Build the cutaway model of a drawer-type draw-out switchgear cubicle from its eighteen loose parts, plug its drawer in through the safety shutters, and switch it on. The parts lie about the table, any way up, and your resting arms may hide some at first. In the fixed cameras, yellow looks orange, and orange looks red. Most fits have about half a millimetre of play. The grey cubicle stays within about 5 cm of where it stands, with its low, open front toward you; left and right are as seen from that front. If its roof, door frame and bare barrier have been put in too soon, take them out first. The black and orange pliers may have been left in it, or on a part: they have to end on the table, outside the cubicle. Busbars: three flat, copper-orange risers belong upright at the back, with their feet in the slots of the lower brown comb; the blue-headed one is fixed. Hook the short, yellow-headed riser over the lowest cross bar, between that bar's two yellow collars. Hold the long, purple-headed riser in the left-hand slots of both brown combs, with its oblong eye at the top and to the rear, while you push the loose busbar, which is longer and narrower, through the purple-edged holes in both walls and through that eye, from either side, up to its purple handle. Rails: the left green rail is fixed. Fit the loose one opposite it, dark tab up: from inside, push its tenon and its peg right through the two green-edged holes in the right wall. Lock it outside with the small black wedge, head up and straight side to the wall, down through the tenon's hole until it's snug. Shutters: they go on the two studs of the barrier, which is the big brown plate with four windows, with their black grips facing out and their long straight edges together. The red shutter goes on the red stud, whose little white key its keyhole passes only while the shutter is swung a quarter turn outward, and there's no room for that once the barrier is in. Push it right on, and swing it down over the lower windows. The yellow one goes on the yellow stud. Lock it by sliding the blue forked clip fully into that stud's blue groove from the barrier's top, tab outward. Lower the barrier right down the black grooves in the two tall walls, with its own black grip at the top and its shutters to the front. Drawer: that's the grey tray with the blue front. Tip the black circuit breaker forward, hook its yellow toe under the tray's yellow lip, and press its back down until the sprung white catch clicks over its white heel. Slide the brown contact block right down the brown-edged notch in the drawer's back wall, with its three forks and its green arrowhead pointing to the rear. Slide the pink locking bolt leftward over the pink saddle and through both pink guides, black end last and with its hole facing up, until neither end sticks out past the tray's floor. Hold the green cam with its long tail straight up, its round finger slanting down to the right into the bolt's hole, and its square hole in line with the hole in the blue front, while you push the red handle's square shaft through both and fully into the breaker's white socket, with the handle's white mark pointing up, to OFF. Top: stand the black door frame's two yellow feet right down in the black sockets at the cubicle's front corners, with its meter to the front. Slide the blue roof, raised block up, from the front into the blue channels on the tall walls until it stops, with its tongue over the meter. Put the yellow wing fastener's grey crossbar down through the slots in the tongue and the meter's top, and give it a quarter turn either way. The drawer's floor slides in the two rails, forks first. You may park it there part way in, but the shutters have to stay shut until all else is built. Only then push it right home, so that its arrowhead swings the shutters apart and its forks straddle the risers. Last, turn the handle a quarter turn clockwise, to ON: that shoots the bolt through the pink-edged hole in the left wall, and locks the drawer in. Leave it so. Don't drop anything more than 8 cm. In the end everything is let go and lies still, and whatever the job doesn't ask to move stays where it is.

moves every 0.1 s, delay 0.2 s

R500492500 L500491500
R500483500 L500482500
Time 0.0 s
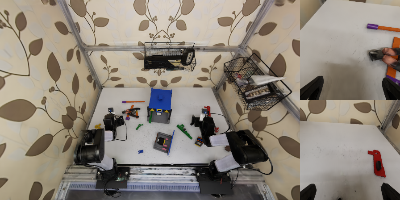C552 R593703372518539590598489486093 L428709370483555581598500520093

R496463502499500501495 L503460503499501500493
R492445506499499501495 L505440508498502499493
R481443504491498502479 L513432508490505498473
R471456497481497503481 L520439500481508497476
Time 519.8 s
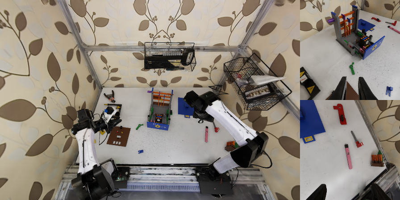C552 R588666346554582520577462449063 L451663342568544558564501424020

R545504478497507484506
R544505476496506484506
R543505474495506484500
R541508474493506483500
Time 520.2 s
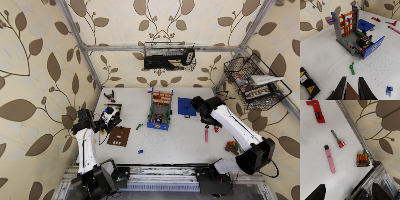C552 R601669338565575513568451445069 L451663342568544558564501424020

R540512475491506482500
R533512479491504484500
R523520491488502485500
R514527501485501487500
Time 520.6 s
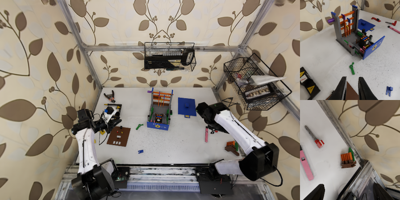C552 R611673331574567503558439445069 L451663342568544558564501424020

R509526505486500489500
R508533505483500489500
R508534503483500489500
R508530501484500490500
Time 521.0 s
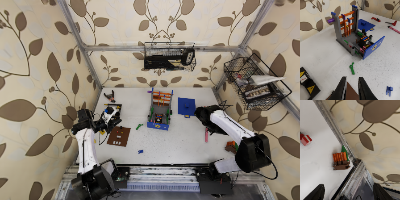C552 R615682331581559493550426454069 L451663342568544558564501424020

R508534498483500490500
R509535495483500490500
R509531494484500491500
R511530490484500491500
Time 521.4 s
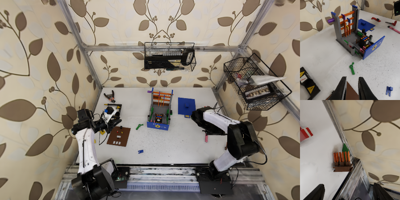C552 R616694332585551484544416468069 L451663342568544558564501424020

R512525489486500492500
R512524487486500492500
R511521488486500493500
R513514490490499494500
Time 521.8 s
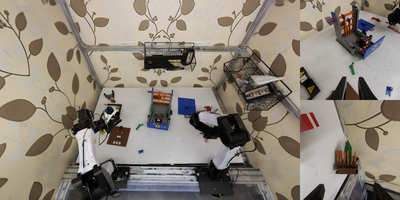C552 R618704330587544477539410479069 L451663342568544558564501424020

R514508491493499495500
R515504491494498496500
R514502493494498496500
R513501493494498497500
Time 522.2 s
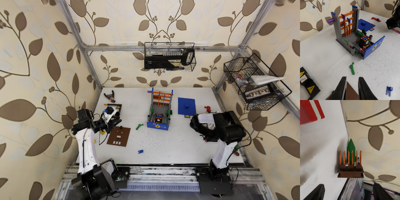C552 R621709328588541474537409482069 L451663342568544558564501424020

R512500494495498497500
R512500493495498497500
R510499493495498497500
R507497494495498497500
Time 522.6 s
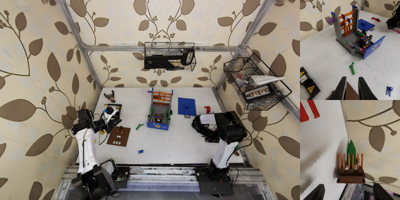C552 R624711328588540474537409483069 L451663342568544558564501424020

R505496495496498497500
R504495495496498497500
R504495494496499497500
R504494494495499497500
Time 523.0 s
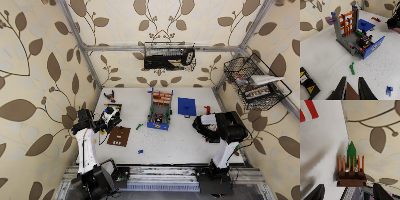C552 R625711328588540475537409483069 L451663342568544558564501424020

R503495494496499498500
R503495495496500498500
R502496496497500499500
R501497498
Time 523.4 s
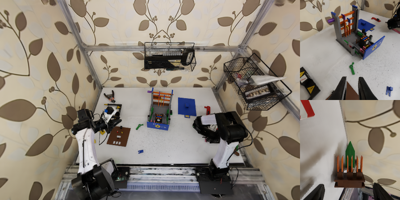C552 R626711327589538475535407486069 L451663342568544558564501424020

hold
hold
hold
hold
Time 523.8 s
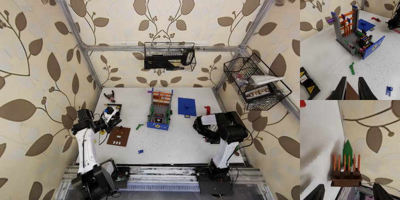C552 R626710326589537474535407488069 L451663342568544558564501424020

R506504499
R513506497
R518509496
R518510499
R515510503503498500500
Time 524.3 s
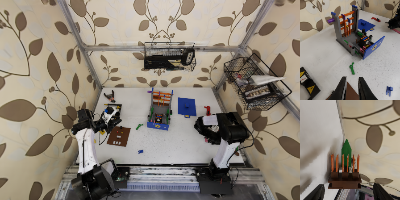C552 R629710324589536471534407488069 L451663342568544558564501424020

R512509505503497500500
R510508505503497500500
R508507506503498500500
R506506506503498500500
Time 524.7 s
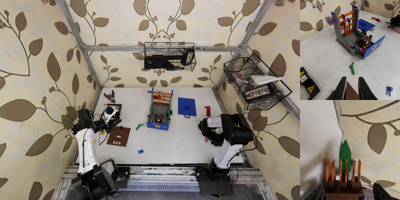C552 R634712322589537472535407488069 L451663342568544558564501424020

R506506506503498499500
R506506504
R506505504
R505504504
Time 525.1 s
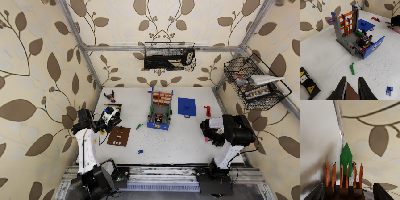C552 R635714322589537473535407488069 L451663342568544558564501424020

R503503505
R502503505
R501503505
R501503504
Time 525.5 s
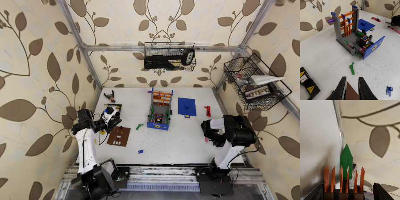C552 R636714322589537473535407488069 L451663342568544558564501424020

R501502503
R501502503
R501501502
hold
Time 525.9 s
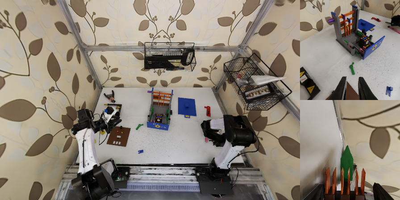C552 R637714323589537474535407487069 L451663342568544558564501424020

hold
hold
R500500499499500500460
R500500499499500500460
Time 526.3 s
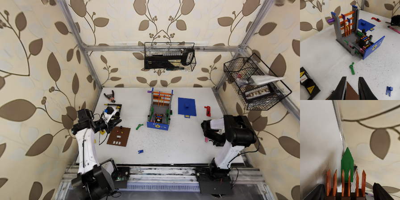C552 R637715324589537475535407486069 L451663342568544558564501424020

R500500499499500500460
R500500499499500501460
R500500499499500501460
hold
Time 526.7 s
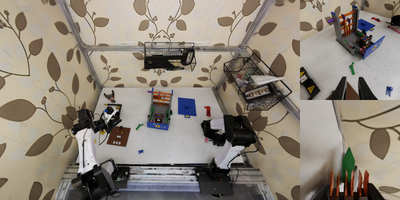C552 R637715324589537475535407486051 L451663342568544558564501424020

hold
hold
hold
R499495500 L504497501497500496500
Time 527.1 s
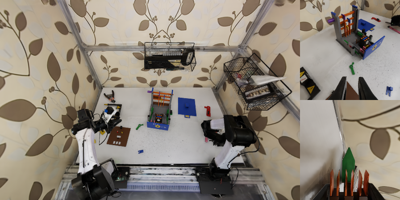C552 R637715323589537475535407487051 L451663342568544558564501424020

R499489500 L508494502494500493500
R497477500501500500490 L514488505489500488500
R495466500502500500490 L518483507486500484500
R482466502509498500490 L520478508484499482500
R470470502516495500490 L521477508483498481500
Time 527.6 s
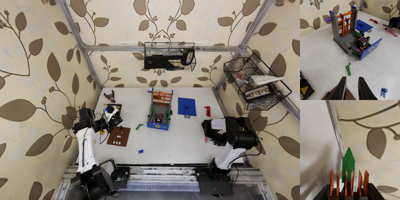C552 R637709323589537475535407486051 L454663342572544554564489424020

R461478498520493501490 L522477507481499481506
R462483492522495502490 L521477507481499481506
R468488489523497503490 L521477507480499482505
R474490490523498504490 L522477505480500483500
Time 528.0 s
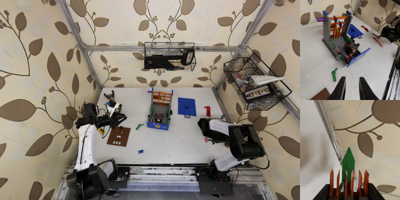C552 R626700325591541493537412471051 L460658344579541546560465429025

R483492497524498506490 L523476504480501483500
R490492505524497508490 L523477504480501484500
R495491512524496508490 L523478503479501485500
R495490520525494507490 L523478503479501485500
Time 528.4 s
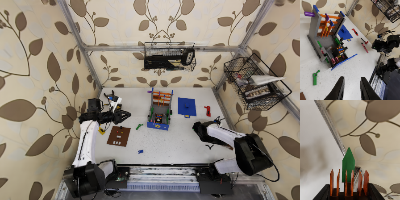C552 R620696323589545508543423453051 L467654345585538537553442438026

R493488525524493506490 L523477502478502486505
R491486528525492505490 L523478501478502487505
R485487533525492505490 L523477500478503488500
R479488536526492506490 L523478499478503488500
